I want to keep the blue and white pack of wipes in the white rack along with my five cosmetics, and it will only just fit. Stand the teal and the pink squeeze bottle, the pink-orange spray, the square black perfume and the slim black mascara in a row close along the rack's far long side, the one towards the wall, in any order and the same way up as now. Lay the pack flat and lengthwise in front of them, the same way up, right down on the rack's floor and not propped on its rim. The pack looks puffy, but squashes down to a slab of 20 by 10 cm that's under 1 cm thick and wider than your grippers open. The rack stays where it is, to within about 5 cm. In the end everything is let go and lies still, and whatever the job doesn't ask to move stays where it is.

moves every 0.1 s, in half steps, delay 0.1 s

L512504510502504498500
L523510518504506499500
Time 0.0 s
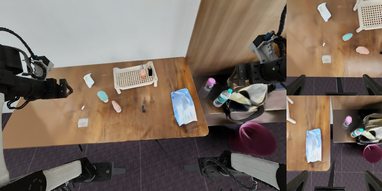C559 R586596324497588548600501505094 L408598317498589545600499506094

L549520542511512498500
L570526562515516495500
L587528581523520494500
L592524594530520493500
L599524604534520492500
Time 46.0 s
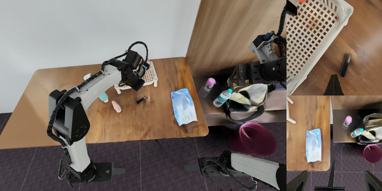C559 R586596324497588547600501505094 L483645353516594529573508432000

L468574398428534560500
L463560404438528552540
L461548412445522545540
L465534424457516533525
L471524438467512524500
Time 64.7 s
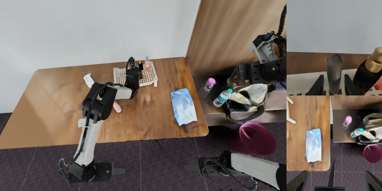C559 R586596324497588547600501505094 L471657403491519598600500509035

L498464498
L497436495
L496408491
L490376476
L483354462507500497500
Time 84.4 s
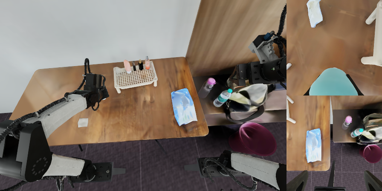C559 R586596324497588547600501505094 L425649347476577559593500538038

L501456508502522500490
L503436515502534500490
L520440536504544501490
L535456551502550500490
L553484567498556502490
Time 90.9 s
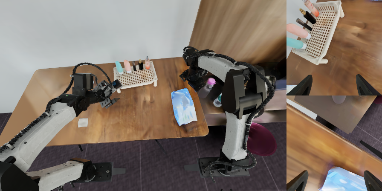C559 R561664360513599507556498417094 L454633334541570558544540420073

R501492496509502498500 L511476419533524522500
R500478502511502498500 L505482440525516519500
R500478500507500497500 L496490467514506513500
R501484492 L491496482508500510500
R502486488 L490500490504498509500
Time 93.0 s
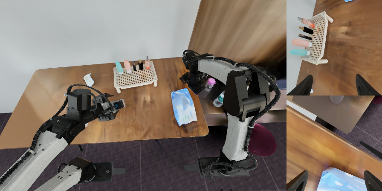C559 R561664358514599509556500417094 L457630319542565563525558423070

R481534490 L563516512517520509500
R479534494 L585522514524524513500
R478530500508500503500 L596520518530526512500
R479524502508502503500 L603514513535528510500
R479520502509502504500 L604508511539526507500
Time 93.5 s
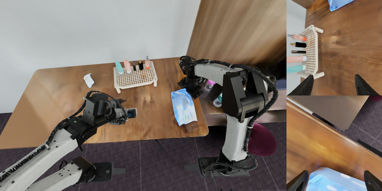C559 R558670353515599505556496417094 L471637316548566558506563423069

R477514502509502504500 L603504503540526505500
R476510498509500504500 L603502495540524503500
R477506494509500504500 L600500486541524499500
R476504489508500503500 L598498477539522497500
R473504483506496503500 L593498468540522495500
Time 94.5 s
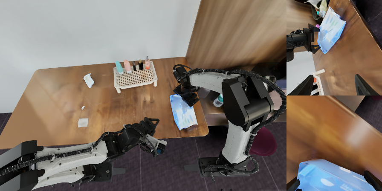C559 R551673342515598509561498421094 L507650295567553553470584455069

R447504435501470504500 L562488428532518483500
R447506433501468504500 L557488423530518483500
R447506433501468504500 L546492429528516481500
R447506433501468506500 L538494438526512480500
R447506435501470506500 L530506459520508481500
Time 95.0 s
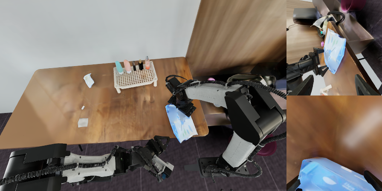C559 R542673327514598512574498433094 L516654277577544546464590474069

R449506436499472506500 L525512474516504481500
R454506443499474506500 L518522501511498482500
R458506450499478506500 L514532515510496481500
R468506464499484506500 L514528521506496481500
R474506475499490508500 L514520523504496478500
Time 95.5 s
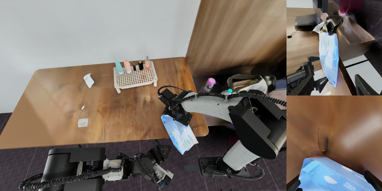C559 R535672315512598514584497447094 L518666272579542545462591482069

R482506489499494508500 L514502521504496478500
R485506495499498508500 L515492517502496478500
R486506497499498508500 L516484511502498480500
R486506497499498508500 L514482511501498484500
R486506497499498508500 L512482510501498486500
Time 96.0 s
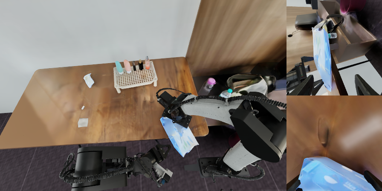C559 R534672313512598515586497449094 L518671273580538546466593483069

R486506497499498508500 L510486510500498488500
R486506497499498506500 L511488508500498490500
R486504497499498506500 L510490510499498492500
R488504498 L509492508501500492500
R490504498 L509492506501500494500
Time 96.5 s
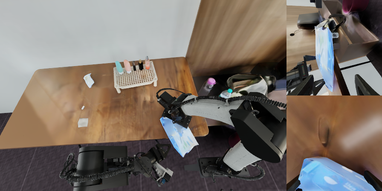C559 R534673313511598515586498449094 L519670274581535547469593483069

R494504499 L508492501
L509492498
L506494499
L502496498
hold
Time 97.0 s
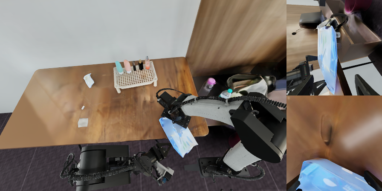C559 R533673313509598515586500449094 L520669275581533548471594484069

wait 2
R504494503 L505502505500504500500
R509488508 L510504510500506498500
R519464518 L525510521501510496500
R529440528 L536516527503512496500
R549408533 L542522526502510500500
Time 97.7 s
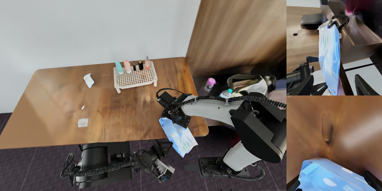C559 R533673312508599514587500450094 L522669278583532546472595485069

R566380541 L545520521502508500500
R576374542509496494500 L541520512500508500500
R583382536510488490500 L533530510499506506500
R584406532513478484500 L517534507499504508500
R581420535520470481500 L509532504498502510500
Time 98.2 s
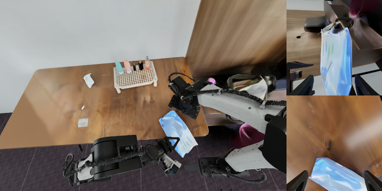C559 R541655319503598517587506452094 L531669282586527544476596487069

R578424543526464478500 L500534500496500511500
R578426549533462478500 L494532499496500511500
R582428554535460476500 L492532499496500511460
R582432554535460476500 L492530499496500511460
R577436555535462476500 L492524499496500511460
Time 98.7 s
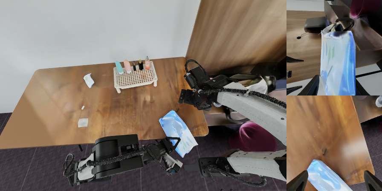C559 R552644325501595530596507473094 L533670282586528543475596487040

R571438556537464478500 L494512501497500508470
R558446549532470481500 L498496502499500504479
R545452541527476485500 L496488501499500504488
R529464532520484489500 L496474501499500504490
R522472524516492491500 L496458501499500504491
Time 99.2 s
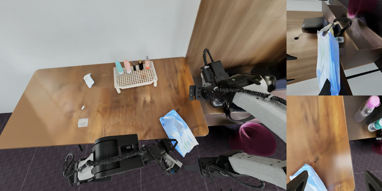C559 R561638331500590543600503493094 L532671282585530543473595487009

R519476518513498494500 L495438507500500502491
R519476516513502494500 L494422513
R519476516513504496500 L492404521
R519474516513506496500 L493394527
R517476515511506496500 L494410521
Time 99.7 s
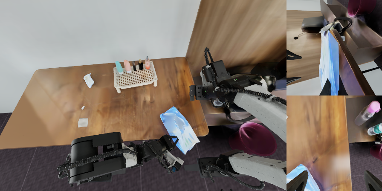C559 R561637332499589545600502498094 L532661285584533543471594485008

R514484513509504496500 L495428515
R512488510505504497500 L501456506
R509490508 L506464503
R505492505 L509460504503502492493
R501492504 L511450504506500489493
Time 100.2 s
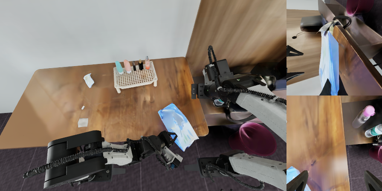C559 R563636334501588548600501496094 L530656287583538542466593483007

R499492504 L513444506507500485493
R497494504 L515440507507500485493
R497494504 L515444507507500485493
R498494502 L511460506504500489493
L504484503503498494493
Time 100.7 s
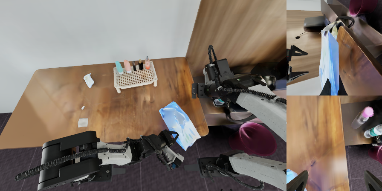C559 R563635334502587549600500496094 L531651287584534542470594485007

hold
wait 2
L491500515500492500493
L483498527498486500493
L462494560496468499493
L443490589496450501493
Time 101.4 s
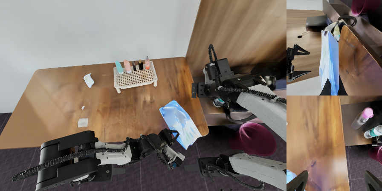C559 R563634334502587549600500496094 L531650289584532544471595485007

L424488616491434502493
L411490630489424504493
L406494637487418506493
L404496637485416505493
L400498634485416505493
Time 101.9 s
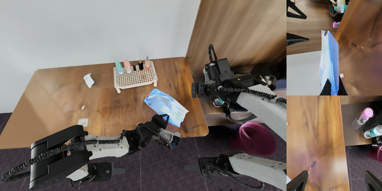C559 R563634334502587549600500496094 L519645311562533571480595474007

L396500631484416507493
L393504629484416509493
L390514624482414511493
L390532620479416514493
L389550616476420518493
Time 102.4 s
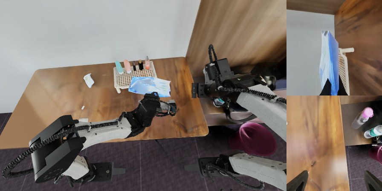C559 R563635334502587549600500496094 L505635339524533591501594465007

L394560613476432518493
L402562612478442518493
L422568606483460517493
L439574601485474517493
L456588575485486516493
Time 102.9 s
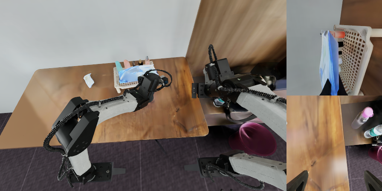C559 R563635334502587549600500496094 L491636366491539592513592463007

L471598560485492516493
L486600534487498514493
L496594522490500510493
L499578516493502507493
L497564516495500505493
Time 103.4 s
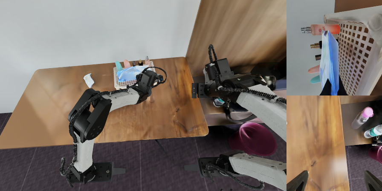C559 R563635334502587549600500496094 L486649376485542589510591459007

L493552517495498505493
L493546515495498505493
L494542513495498505493
L494540509495498505493
L493540505495498505493
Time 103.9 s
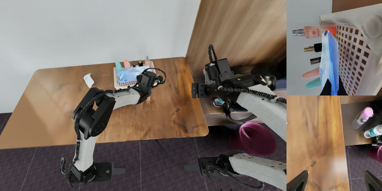C559 R563635334502587549600500496094 L486652379485542590511591460007

L493540503493498507493
L494540501493498507493
L494542501493498507493
L492542501493498507493
L492536499493498507493
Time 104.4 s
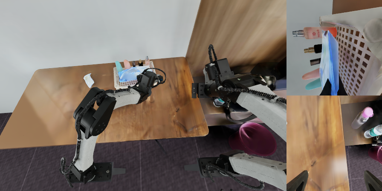C559 R563635334502587549600500496094 L486653379486542590511591460007

L492522499495498505493
L496508499
L496506497
L496506497
L496504497
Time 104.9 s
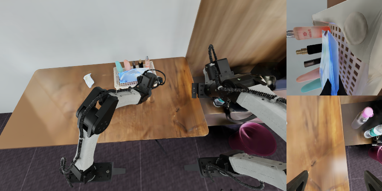C559 R563635334502587549600500496094 L486657379485543589509590458007

L496506497
L496506497
L496506497
L496506497
L496504497
L496504497
L496504497490498500514
L496502497484500499511
L499498496470500495509
L499500494459502492500
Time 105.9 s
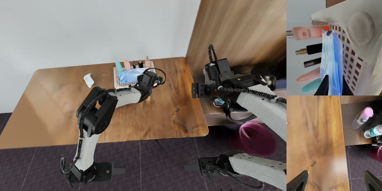C559 R563635334502587549600500496094 L485656380483546587508589455018

L504498489453504489506
L506506481451504489506
L508522465455506492500
L510534455459506492500
L513540450462506495500
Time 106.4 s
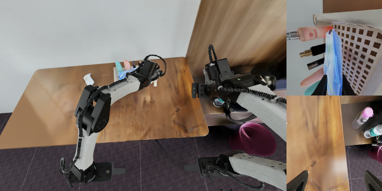C559 R563635334502587549600500496094 L486650381485562577512579439024

L517534452469506494500
L520524459473504493500
L522520459475504491500
L521510463477504492500
L521504461477504492500
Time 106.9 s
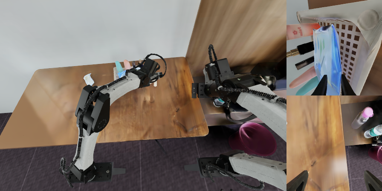C559 R563635334502587549600500496094 L485652377485572568513569429024

L522488457477506492500
L521476453477506494500
L519454432485506493500
L518434416491506492500
L492428387497512481500
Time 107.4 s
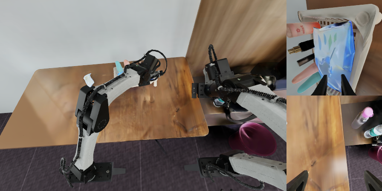C559 R563635334502587549600500496094 L486648373485576563514564425024

L467420368502516470500
L442426361506522458500
L446430374512526447500
L444442384513528441500
L446450386513532441500
